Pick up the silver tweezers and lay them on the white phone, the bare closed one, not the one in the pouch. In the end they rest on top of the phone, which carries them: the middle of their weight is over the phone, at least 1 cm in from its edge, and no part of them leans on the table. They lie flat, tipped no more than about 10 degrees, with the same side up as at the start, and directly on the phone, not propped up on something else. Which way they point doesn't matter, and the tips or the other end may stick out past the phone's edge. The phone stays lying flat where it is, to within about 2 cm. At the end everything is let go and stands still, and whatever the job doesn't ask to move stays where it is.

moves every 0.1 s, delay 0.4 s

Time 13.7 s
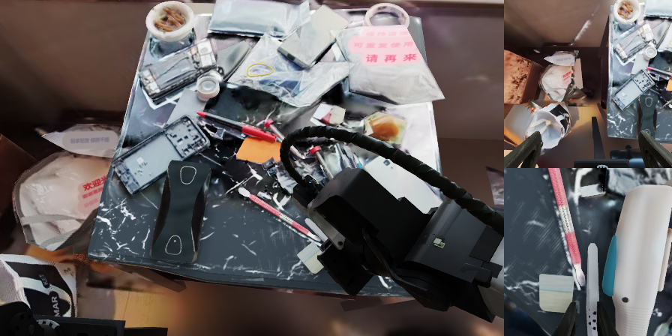C566 R530635277477595521572502569021 L418565312503589546600499496093

R506510499
R506510498
R506510498
R506510499
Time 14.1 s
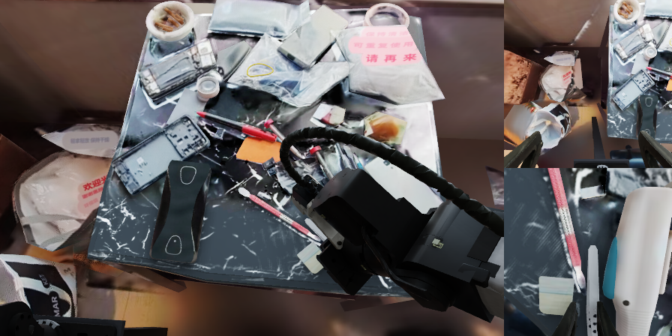C566 R530635277477595522572502569021 L418565312503589546600499496093

R506510499
R506510498
R506510498
R506510498
R506510498
R506510498
R506508499
R503505500
R500500500500500500500
R500500500
hold
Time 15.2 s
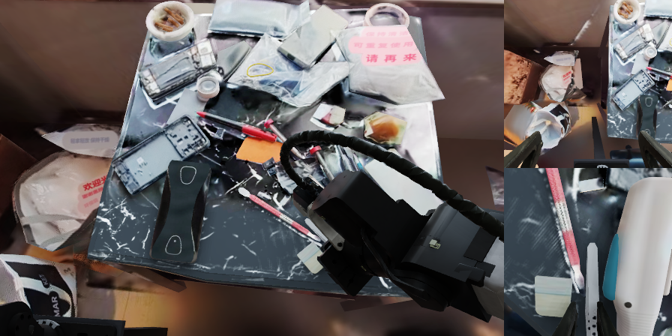C566 R530636277477595521572502569021 L418565312503589546600499496093

hold
R503500500
R506501499
R506501499
R505501499
R505501498
R505501498
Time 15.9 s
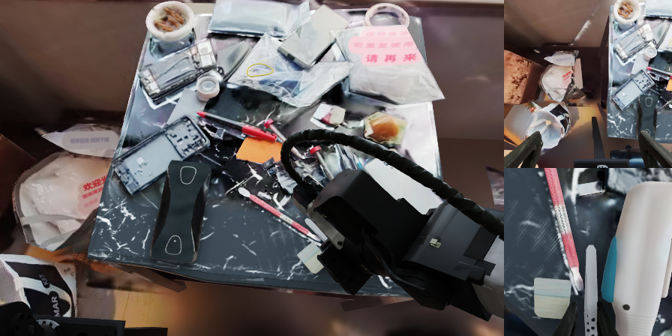C566 R530636277477595521572502569021 L418565312503589546600499496093

R505501498
R505501498
R505501498
R505501498
R505501498
R504501498
R503501498
R503501498
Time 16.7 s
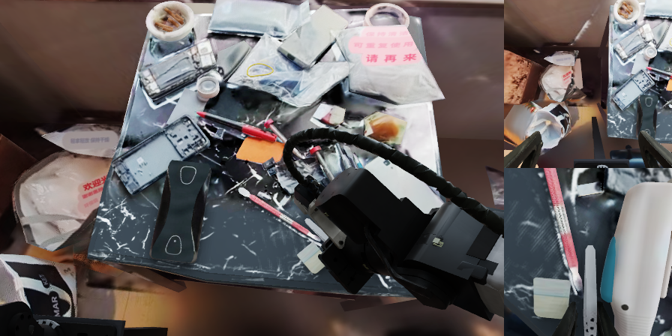C566 R530636277476595521572503569021 L418565312503589546600499496093

R503501498
R503501498
R502501498
R502501498
R502501498
R502501498
R502501499
R502501499
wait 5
R501500499500500500495
R501500499500500500495
R501500499500500500492
R500500499500500500492
R500500499500500500494
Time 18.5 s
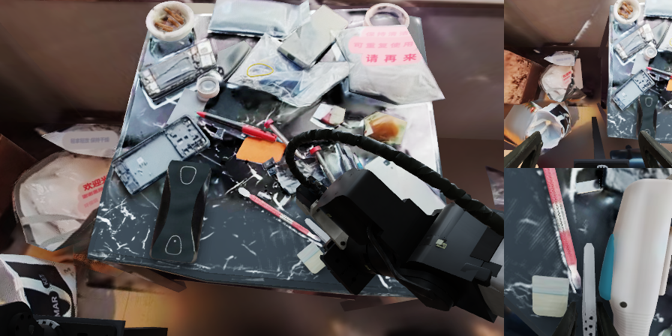C566 R531636277476595522572503569020 L418565312503589546600499496093

R499500499500500500495
R499500499500500501495
R499500499500500501495
R499500499500500501495
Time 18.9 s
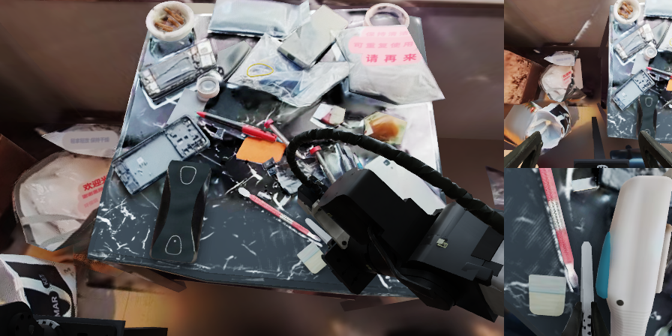C566 R532636277477595522572502569009 L418565312503589546600499496093

R499500499500500501506
hold
R499492500
R499483500
R500469502
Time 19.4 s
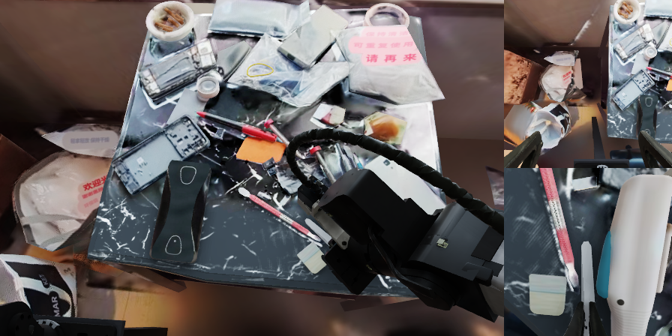C566 R532636277477595522572502569007 L418565312503589546600499496093

R499456507
R505446518503502503500
R514445523502503502500
R524459525500504500500
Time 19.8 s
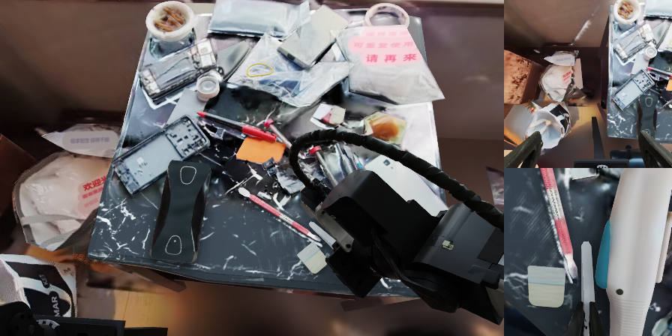C566 R534636276479596520573502569007 L418565312503589546600499496093

R528471524499502499500
R527480522499501500500
R525487524501500501500
R523492528502499502500
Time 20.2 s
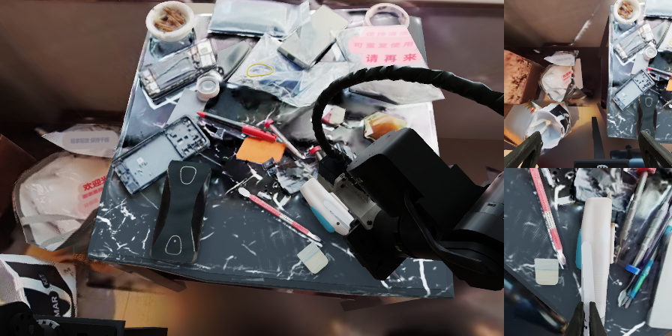C566 R538622281479595522577502564007 L418565312503589546600499496093

R522495530503499502500
R518503531503499502500
R513507530504498502500
R508508529506498502500
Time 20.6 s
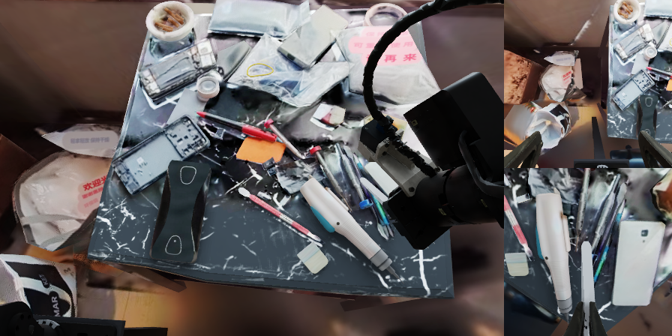C566 R550618287484597520581502558008 L418565312503589546600499496093

R506508528507498503500
R502505523506498503500
R499506519505498503500
R495506516505498503500
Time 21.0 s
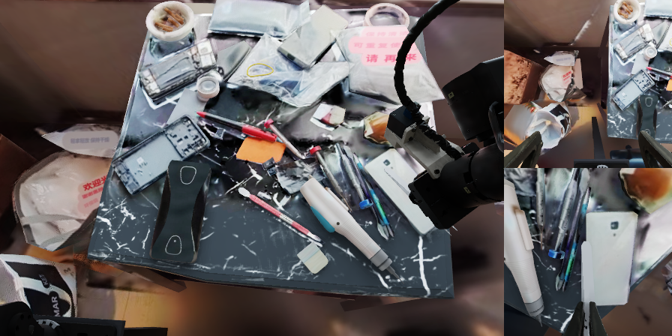C566 R560622292486598517584502555008 L418565312503589546600499496093

R495507514505498503500
R495507514505499503500
R496506515505499503500
R495505515505499502500
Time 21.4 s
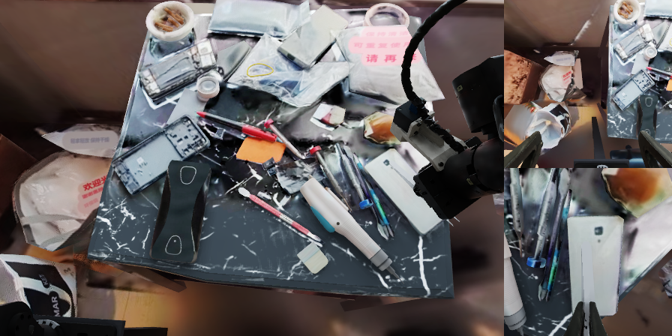C566 R563625296486597518584502554008 L418565312503589546600499496093

R496505515505499502500
R495503514505499502500
R495501513505499502500
R495499513505499502500
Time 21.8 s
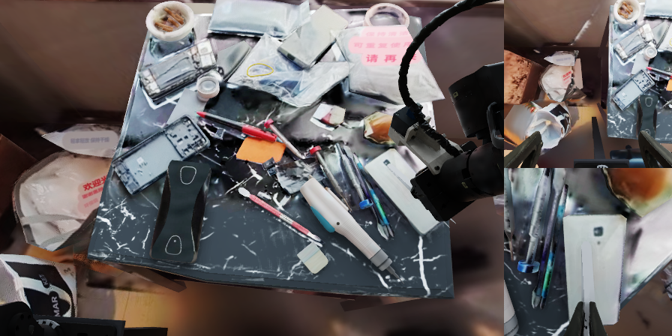C566 R563628296486597518584502554008 L418565312503589546600499496093

R495498512505499502500
R496498512504499502500
R496497511504499502500
R496497511504499502500
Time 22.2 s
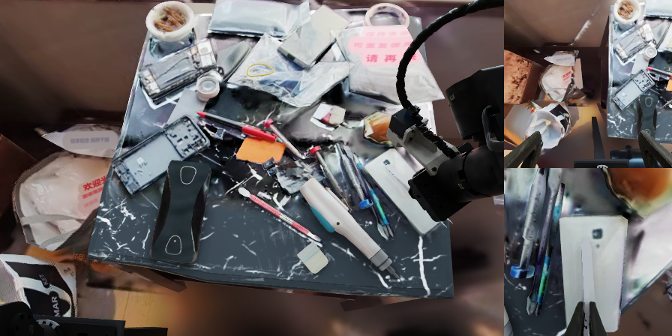C566 R563630296486597519584502554008 L418565312503589546600499496093

R495497511504499502500
R495497511504499502500
R495497511504499502500
R495497511504499502500
R495497511504499502500
R495497510503499502500
R496497508503499502500
R497497506
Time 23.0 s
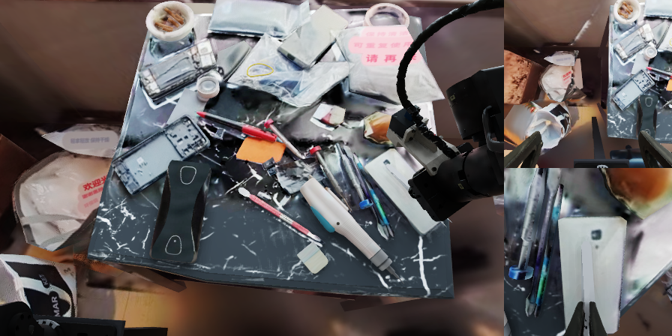C566 R563630297486597519584501554008 L418565312503589546600499496093

R498496506
R498496505
R498497504
R499497504
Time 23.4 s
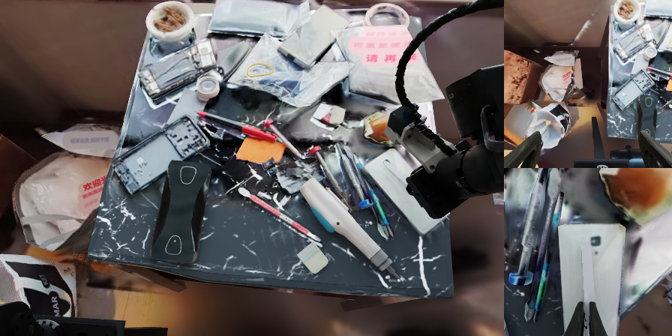C566 R562631298485597521584501555008 L418565312503589546600499496093

R499497504
R499497504
R499497503
R499497503
R499497503
R499497503
R499497503
R499500503
R499503503
R499504503
R500507501
R500510499
R501510497
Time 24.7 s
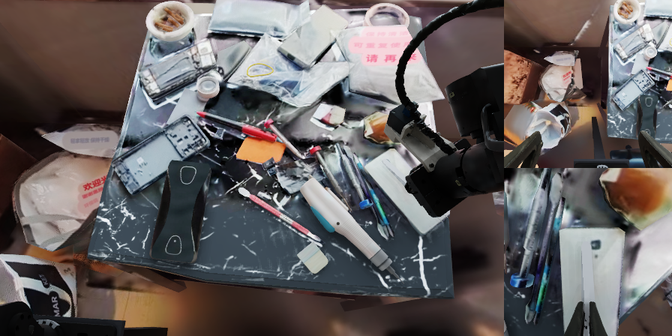C566 R562630299484596522583501555008 L418565312503589546600499496093

R501511496
R501512496
R501511496
R501511496
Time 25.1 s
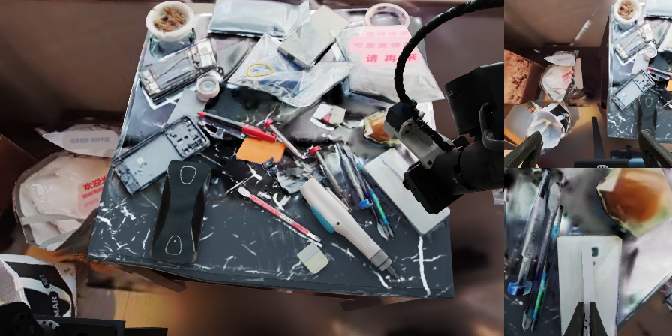C566 R562631300483596524583501555008 L418565312503589546600499496093

R501511496
R501512496
R501512495
R501513495
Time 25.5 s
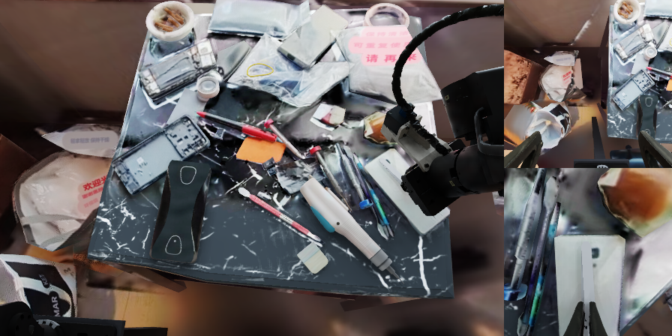C566 R562633300483596524583501555008 L418565312503589546600499496093

R502514493497500499500
R503514491496500498500
R500500500500500500500
hold
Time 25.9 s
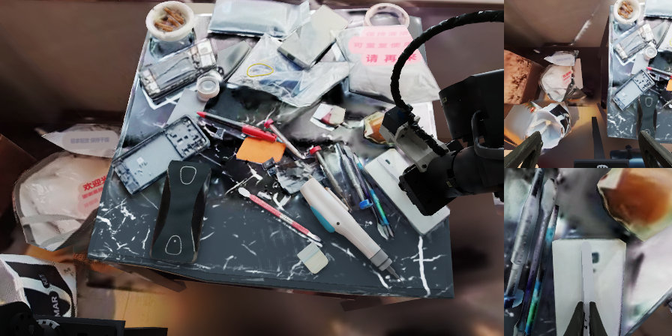C566 R561634301483595525583500555008 L418565312503589546600499496093

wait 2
R500501500500500500533
R500500500500500500533
R500501499500500500519
R500501498
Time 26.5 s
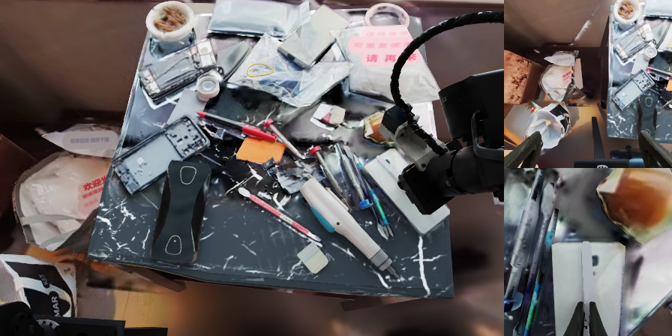C566 R561635302482595526583500555008 L418565312503589546600499496093

R500501498
R500501498
R502493496
R503484494
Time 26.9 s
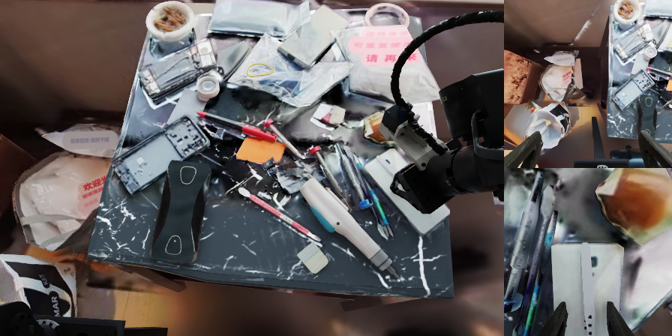C566 R561634302482595526583500555039 L418565312503589546600499496093

R506467489
R507452487
R508446485
R509450480
R509465477494499499500
R508476477493499499500
R505488482494499499500
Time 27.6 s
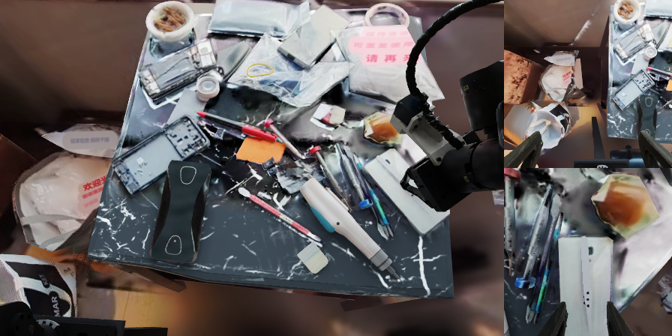C566 R563624301482594529583499555039 L418565312503589546600499496093

R502494487495499499500
R501496491
R500495495
R500495497
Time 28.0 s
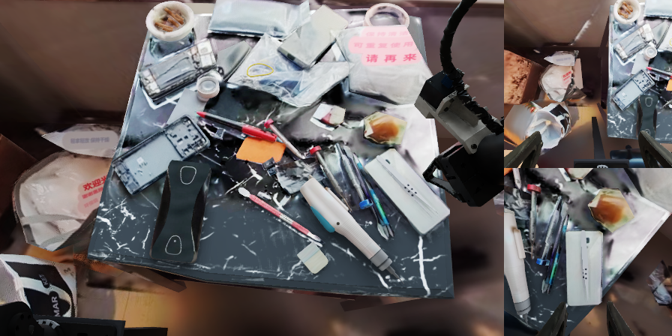C566 R565612298482594529583499555039 L418565312503589546600499496093

R500495498
R500495499
R500495499
R500495499
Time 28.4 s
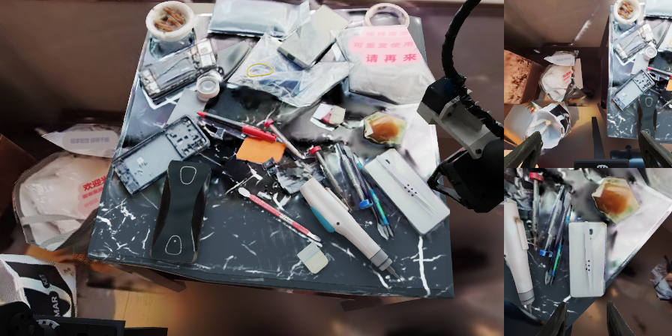C566 R565612296482595525583501556039 L418565312503589546600499496093

R499495499
R500495499
R500495499
R500496499
R500496499
R500496499
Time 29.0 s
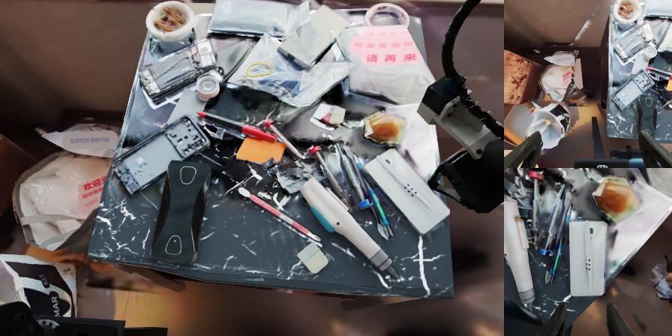C566 R565612295482595525583501556039 L418565312503589546600499496093

R499496500
R499496500
R499497500
R500497499
R500498499
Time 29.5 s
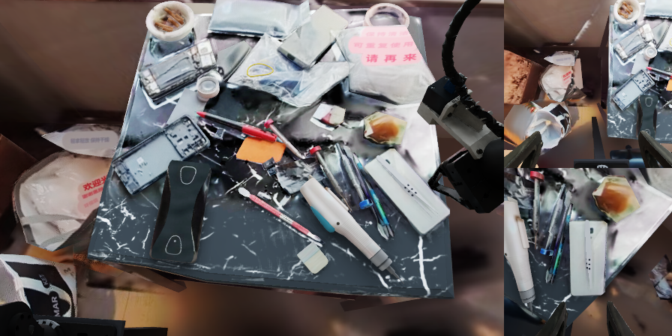C566 R565612295482595525583501556039 L418565312503589546600499496093

R500498499
R500498499
R499498499
R499498499
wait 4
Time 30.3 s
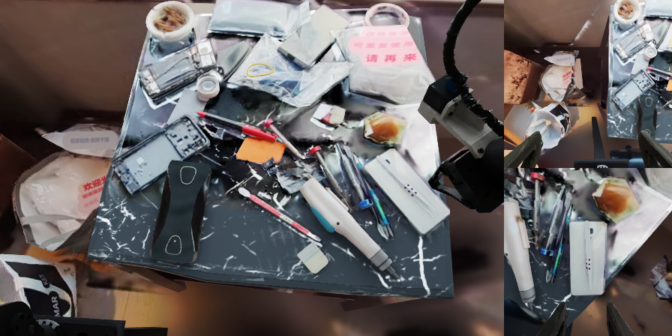C566 R565611295482595525583501556039 L418565312503589546600499496093

hold
hold
hold
hold
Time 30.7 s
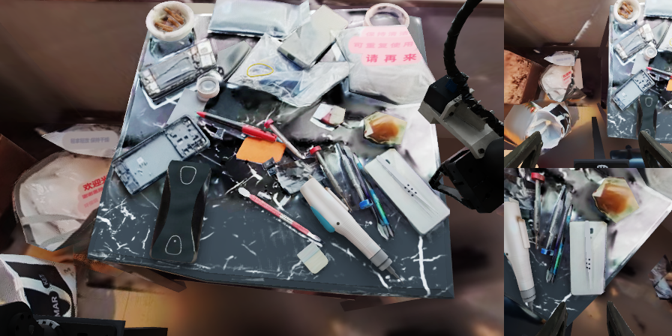C566 R565611295482595525583501556039 L418565312503589546600499496093

hold
hold
hold
hold
